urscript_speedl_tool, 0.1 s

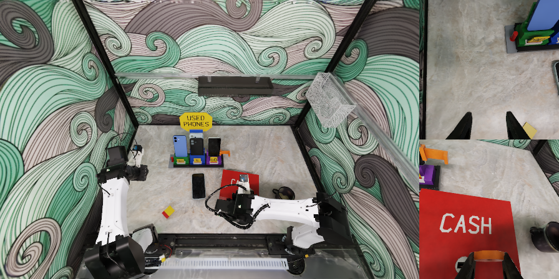R 174 749 315, 29 57 77, 95 -26 -17, 30. L -303 701 385, 3 85 53, 100 0 -6, 40. Camera 894, 1 77 64, 100 -1 0

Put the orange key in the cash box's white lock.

speedl(in_tool([-0.028, -0.038, -0.023, 0.25, 0.14, 0.34]), a=5) # right
rq_move(183) # right
speedl(in_tool([0.000, 0.000, 0.000, 0.00, 0.00, 0.00]), a=5) # left
rq_move(146) # left
